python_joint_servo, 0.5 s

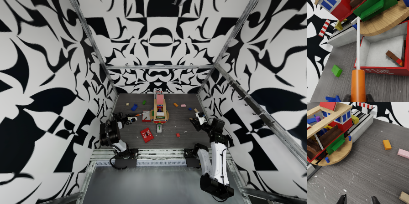R joints -22 33 40 -47 -47 -31, 214 -260 240, 75 48 -45, 53 -85 0, 25. L joints 19 93 29 25 64 85, 336 255 100, 58 -75 -30, -67 -24 -71, 15. Camera -116 79 904, 62 -1 -78, -1 -100 1
right.servo_j([-0.380, 0.576, 0.697, -0.826, -0.815, -0.543])
right.gripper.move(0.025)
left.servo_j([0.331, 1.625, 0.507, 0.433, 1.111, 1.483])
left.gripper.move(0.015)

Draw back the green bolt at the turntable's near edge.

left.servo_j([0.295, 1.679, 0.456, 0.565, 1.079, 1.440])
left.gripper.move(0.000)
